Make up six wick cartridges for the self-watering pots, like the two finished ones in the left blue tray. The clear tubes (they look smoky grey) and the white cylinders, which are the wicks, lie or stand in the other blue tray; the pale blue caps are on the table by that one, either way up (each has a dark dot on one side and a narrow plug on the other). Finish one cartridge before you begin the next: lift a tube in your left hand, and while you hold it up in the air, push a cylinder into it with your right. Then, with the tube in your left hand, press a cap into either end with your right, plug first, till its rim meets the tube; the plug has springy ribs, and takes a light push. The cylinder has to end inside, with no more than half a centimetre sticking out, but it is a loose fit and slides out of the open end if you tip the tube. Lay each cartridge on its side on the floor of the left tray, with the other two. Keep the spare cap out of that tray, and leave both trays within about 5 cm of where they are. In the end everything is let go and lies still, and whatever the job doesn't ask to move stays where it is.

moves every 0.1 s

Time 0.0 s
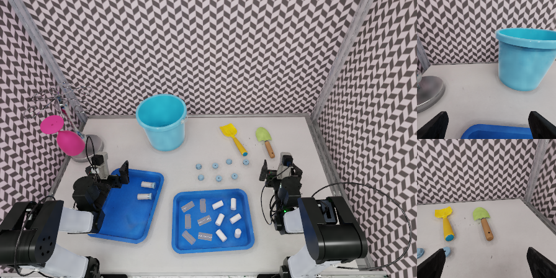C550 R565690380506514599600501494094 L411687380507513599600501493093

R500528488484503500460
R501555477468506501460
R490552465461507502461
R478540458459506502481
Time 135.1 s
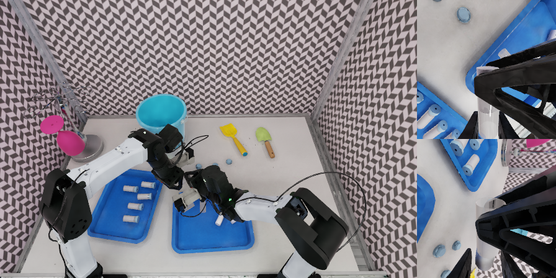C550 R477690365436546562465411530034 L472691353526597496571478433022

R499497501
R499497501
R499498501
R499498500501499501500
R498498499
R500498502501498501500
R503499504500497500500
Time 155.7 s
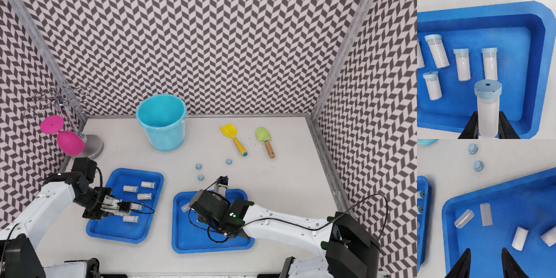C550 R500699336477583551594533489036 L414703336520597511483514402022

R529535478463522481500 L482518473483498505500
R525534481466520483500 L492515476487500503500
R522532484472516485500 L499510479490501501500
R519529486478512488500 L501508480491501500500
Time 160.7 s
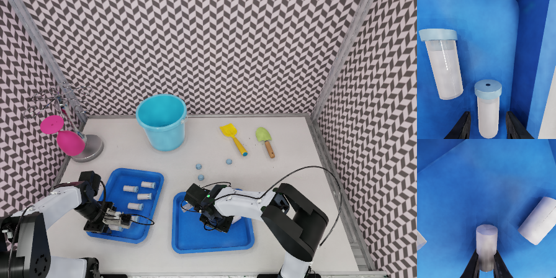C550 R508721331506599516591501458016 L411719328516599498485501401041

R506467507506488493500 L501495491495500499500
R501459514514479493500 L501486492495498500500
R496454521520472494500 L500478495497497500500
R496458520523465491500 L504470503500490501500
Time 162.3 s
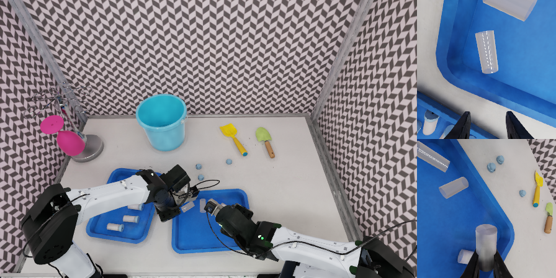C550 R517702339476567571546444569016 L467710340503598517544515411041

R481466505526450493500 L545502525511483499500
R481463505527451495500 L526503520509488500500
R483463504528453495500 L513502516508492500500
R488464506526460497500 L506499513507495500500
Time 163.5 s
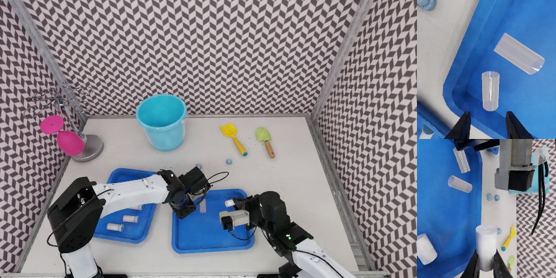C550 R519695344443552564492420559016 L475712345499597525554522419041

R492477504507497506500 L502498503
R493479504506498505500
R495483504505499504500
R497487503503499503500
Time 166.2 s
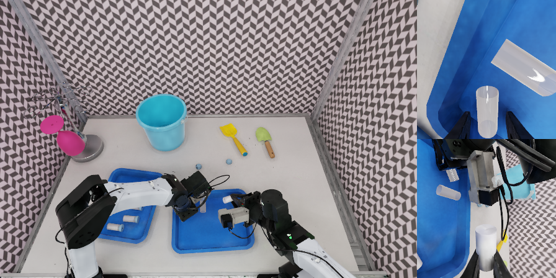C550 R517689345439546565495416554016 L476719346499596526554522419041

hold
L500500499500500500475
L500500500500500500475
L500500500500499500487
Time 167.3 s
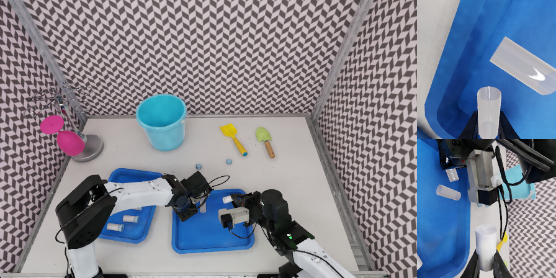C550 R517689345439546565495416554016 L476719345499597525553522418022

R499495501503500500500 L494477488490499499500
R498491503505499501500 L497462489486497494500
R491487509509496501500 L500444499483493486500
R484483514512493500500 L497432509480488480500
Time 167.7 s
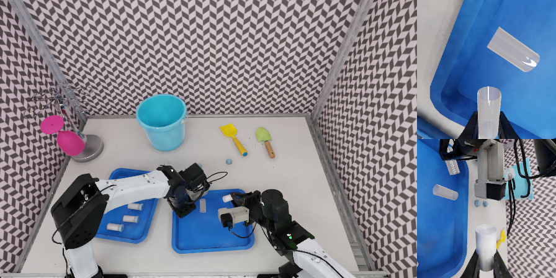C550 R517688347439544566495414552016 L475711344503599512558508419022

R470486525513487498500 L492434518481485479500
R459495531511483494500 L490441520481486480500
R449500541511479493500 L492457512485490485500
R442499544513477493500 L496469507489494488500
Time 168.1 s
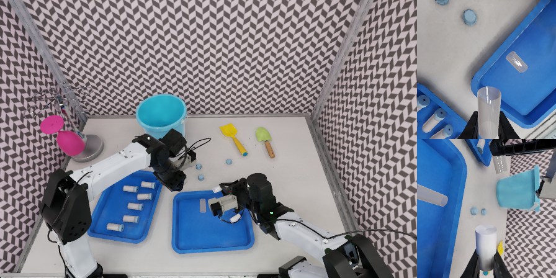C550 R508691357436548560483415550016 L472695355521598503571487430022

R439492545515478495500 L499486497492498493500
R439488543515479496500 L502494494494500496500
R449490526512483498500 L503496495496501498500
R459495510509487499500 L503496497497501499500
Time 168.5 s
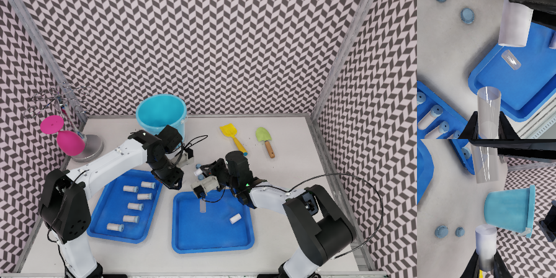C550 R489689374429545554471411536016 L471692354525597498572480433022

R472500493505490499500 L503496498
R479502487503492499500 L503496499
R488502490502494499500 L502497500
R492503493502496499500
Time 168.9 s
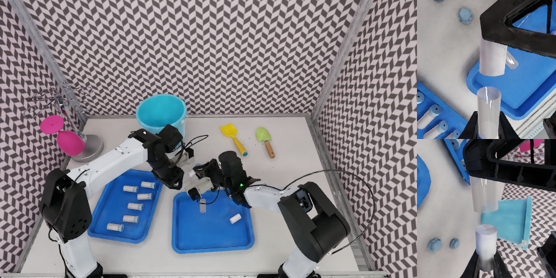C550 R484689372426545551469411533016 L472691354526597496571478433022

R495503496502497500500
R495503496501497500500
R495503496501497500500
R495504495501497499500
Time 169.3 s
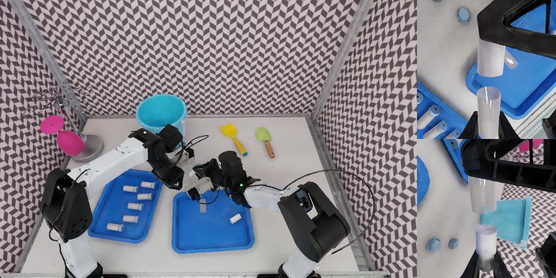C550 R484689372426544551469411532016 L472691354526597496571478433022

R495504495501497499500
R497504496
R499503498
R500502498
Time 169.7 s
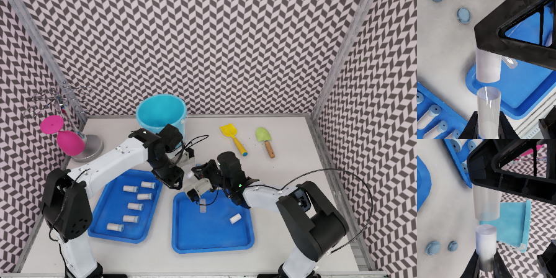C550 R483689371425544550467410530016 L472691354526597496571478433022

R500502498
R501502498
R501502499
R501502499
R501502499
R501502499
R501502499
hold
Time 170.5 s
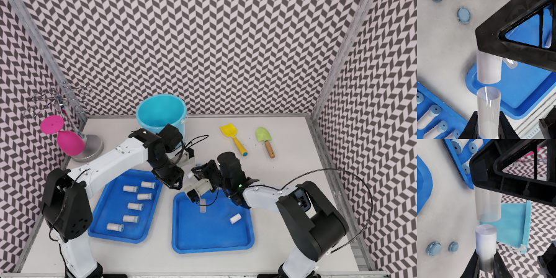C550 R483690371425544549467411530016 L472691354526597496571478433022

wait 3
R499500499496502502500
R497500497493503504500
R496500496493503504500
R495500495495501503500
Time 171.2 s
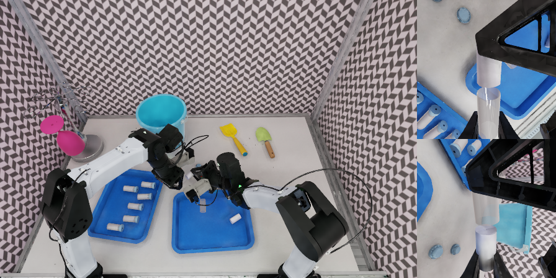C550 R482690370424544548470411534016 L472691354526597496571478433022

R495500495496500502500
R495500495
R494500494
R493500494498499501500
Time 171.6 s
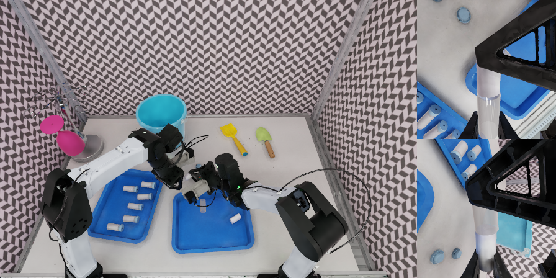C550 R480690369423544547470411535016 L472691354526597496571478433022

R494500494
R494500495499499501500
R494499494501499498500
R494498494504499496500
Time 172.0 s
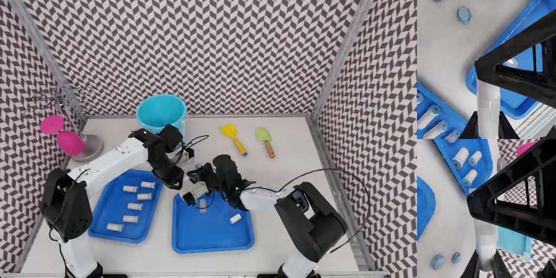C550 R478690367423544545469411534016 L472691354526597495571478433022

R494497494506500494500
R496497495507501493500
R499496497505501494500
R500496498503501496500 L502499501
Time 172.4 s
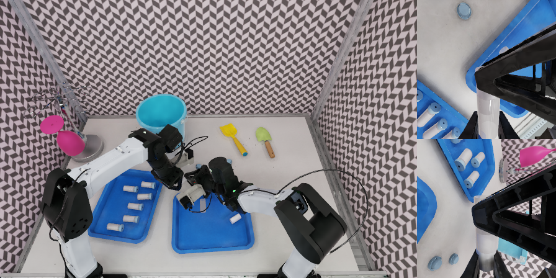C550 R476690365424545547465411529016 L471691353525597494571478433022

R501497499501501497500 L502499501
R501496500 L502499501
R501496500 L502499501
R501496500 L502499501
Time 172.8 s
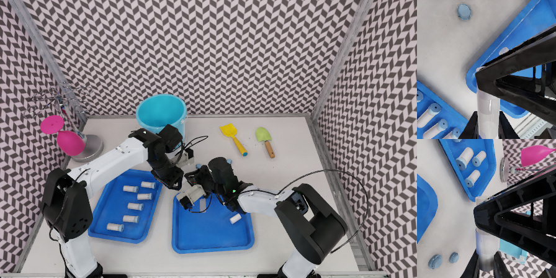C550 R477690365425546548464411529016 L471691353525597495571478433022

R501496500
R500497500
R499497500
R499497500
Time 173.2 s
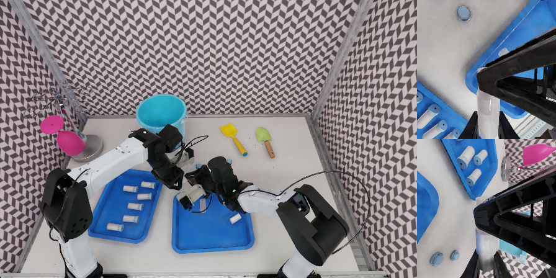C550 R477690365426547548463412529016 L471691353526597495571478433022

R499497500
R499497500
R499497500
R499498500
R499498500
R499498500
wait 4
R499499500501500501520
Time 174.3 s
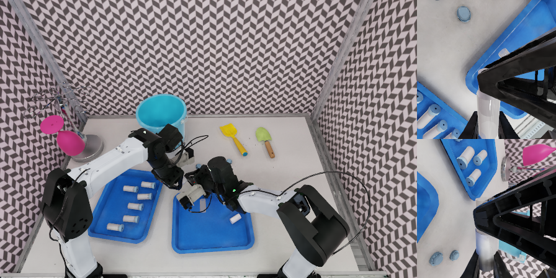C550 R477689365426547548463412529020 L472691354526597495571478433022

R499499500501500501520
R500499501501500501512
R501499502 L499501496
R501500502 L498501496
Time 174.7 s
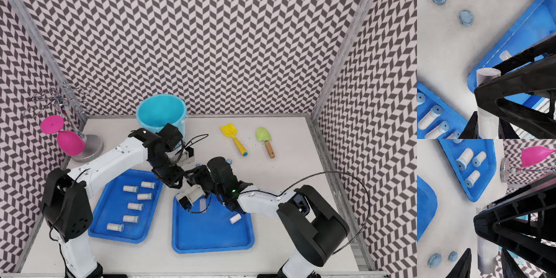C550 R476689365426547548463412528035 L472691355526597497571479433022

R502501502 L498501496
R501502500 L498501497
R501503499499499500500 L499501497
R504503500 L499501497
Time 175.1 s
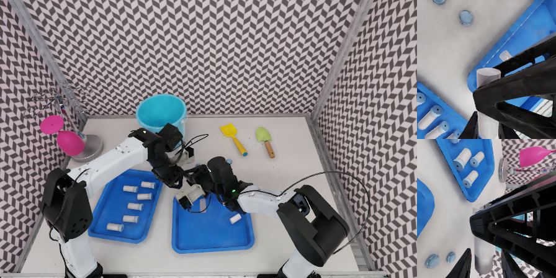C550 R476688365425546548464411528035 L472691355526597497571479433022

R507504503499498499500 L500501498
R513504510 L500501498
R518503518499500499500 L499501498
R518503518 L499501498
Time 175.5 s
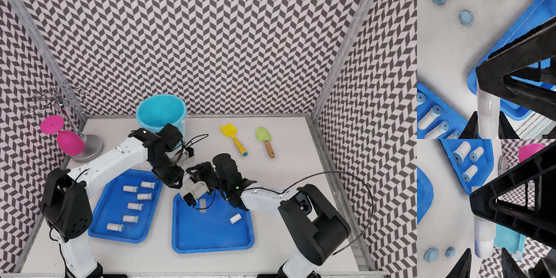C550 R480688369425545548465411527035 L472691355526597497571479433022

R513503515499501498500 L499501498
R506504508498500498473 L500501498
R502507504498500498473 L500501498
R500508501497500498486 L500501498
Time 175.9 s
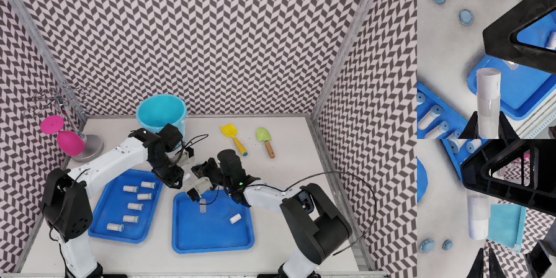C550 R482686371425544549465410527007 L472691354526597496571479433022

R499508500498501498500
R495508497498501498500
R493508495498502498500
R489509489498502498500
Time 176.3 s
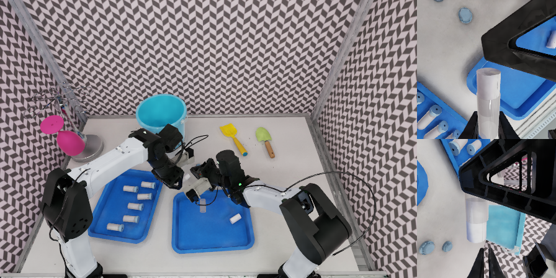C550 R481686370425544549465410526006 L472691354526597496571478433022

R487509486497502498500
R488509486497502498500
R491510487497503498500
R495509490497502498500
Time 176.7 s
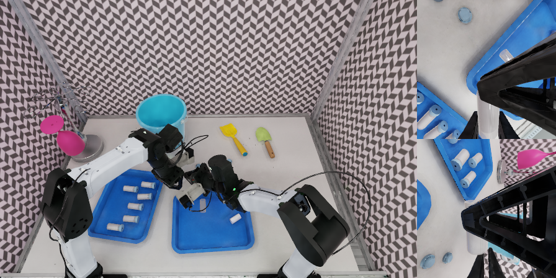C550 R476687366424545547464411526006 L472691354526597496571478433022

R497509491498501498500
R502509494496500498500 L501498502
R505511496495498498500 L501498502
R516516501488498498500 L501499504503502499500
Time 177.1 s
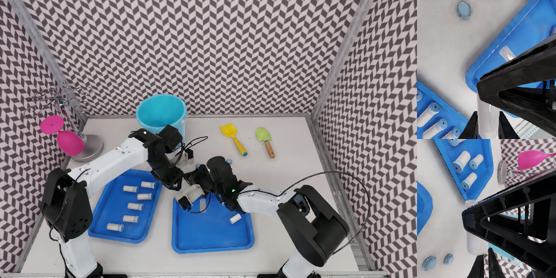C550 R475687365424545547463411526006 L471692353524597494571478434022

R526522504482497498500 L499499505504503500500
R538527509471499499536 L493500508508508503500
R543527512464501500536 L486500510511512507500
R543529510456503502519 L480499515518518511500
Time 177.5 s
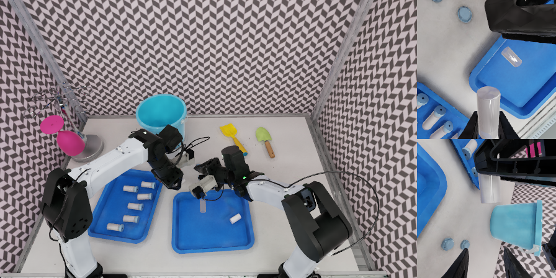C550 R486691370424552540464416541041 L471692354524597497568481429022

R543536505449504502500 L478497520524522513500
R532538501444505503500 L480494525530527515500
R521536500441506504500 L483491529535530515500
R500532501440506505500 L493489529539533514500
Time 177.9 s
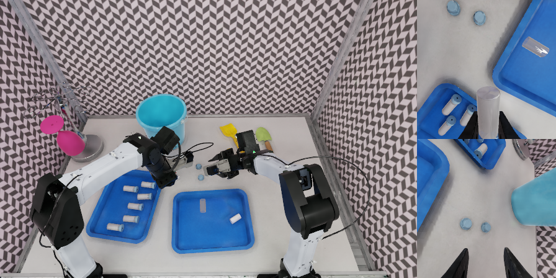C550 R499699382424562520474443578041 L464692359513598517547509412022

R485528502438505505500 L501487528542536513500
R472527510443504505500 L508485527544537510500
R466526518448504504500 L510482527545536506500
R470527512459502503500 L511479526546535502500
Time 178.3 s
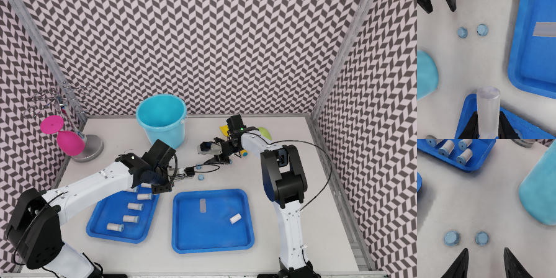C550 R490705395421561498480477595041 L464693361518588544512543410022

R475527505467501503500 L514474526546535497500
R487524491474501501500 L518467525548535492500
R495520486479501500500 L521461523549536488500
R499515484483500500500 L514464521548535485500
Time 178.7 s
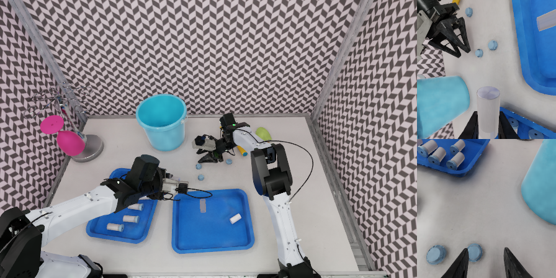C550 R486710398420558489481492598041 L464692364541566562487572432022

R499512486487500500500 L509466518547535483500
R499511487488500500500 L502478516539529485500
R499512487489500500500 L499485514532525487500
R499512487489500499500 L502489512524519490500
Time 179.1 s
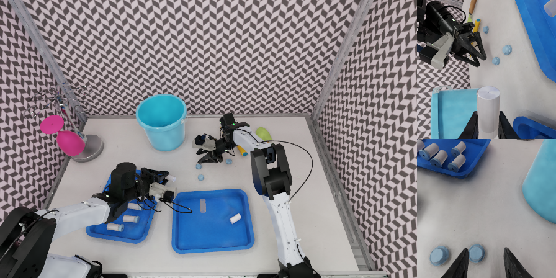C550 R485710398419558488482494598041 L461694368563542565485589457022

R499513488490499499500 L503493508517514493500
R499512489491499499500 L506488505513509495500
R499509492493499500500 L506488503510506497500
R499502495497500500500 L504491503507503498500
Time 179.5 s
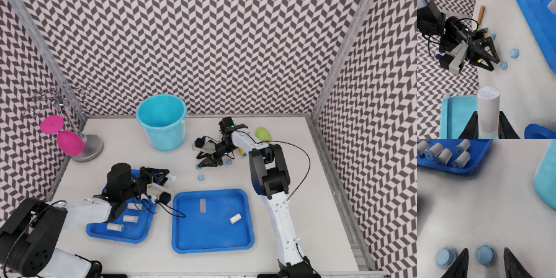C550 R485714395420557483481502598041 L461693369570534563485593466022

R499497499 L501496503504502499500
R500496501 L500498502
R500496501 L500500502
R500496501 L500500502
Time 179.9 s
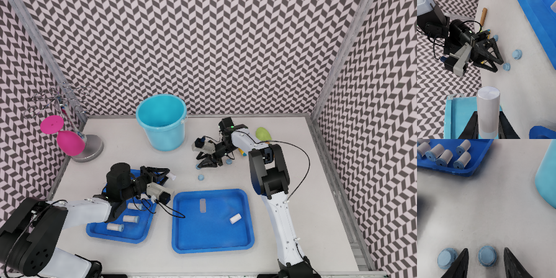C550 R485714394420557482481504598041 L462691369572531562486594469022

R500496501
R500497501
R500497501
R500496501
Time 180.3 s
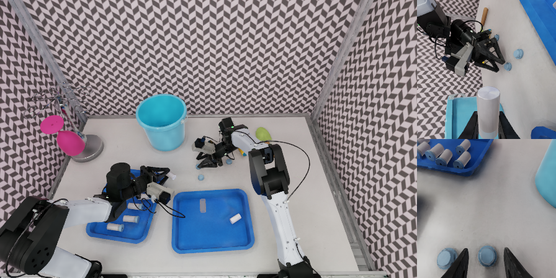C550 R485714394420557483481503598041 L462691369572530563486594470022

R501496500
R501496500
R500496501
R500495502
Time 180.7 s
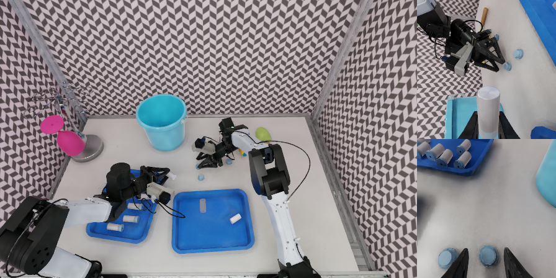C550 R485714394420557483481504598041 L462691369572530563486594470022

R500496501
R500499503
R499502504502500501500
R499509504
